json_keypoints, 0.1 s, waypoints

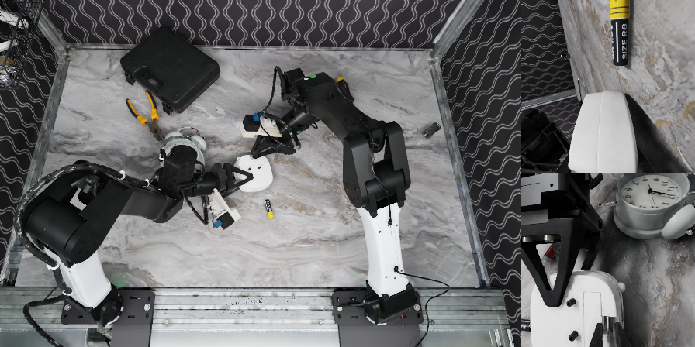R 363 -27 70, -34 70 -63, 94 31 -17, 10. L 300 3 46, 24 -88 -40, -4 40 -91, 39. Camera 0 -28 852, 37 -1 -93, 0 -100 1
{"right": {"points": [403.5, -110.5, 145.7, 348.7, -31.1, 72.8, 376.6, -22.0, 67.9]}, "left": {"points": [270.8, 109.0, 93.7, 298.4, 14.7, 18.9, 301.0, -8.9, 72.5]}}

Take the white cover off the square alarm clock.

{"right": {"points": [403.2, -109.4, 147.7, 348.9, -29.5, 75.0, 375.8, -20.6, 70.4]}, "left": {"points": [269.3, 108.8, 92.5, 298.0, 7.7, 33.6, 299.2, -0.6, 51.8]}}
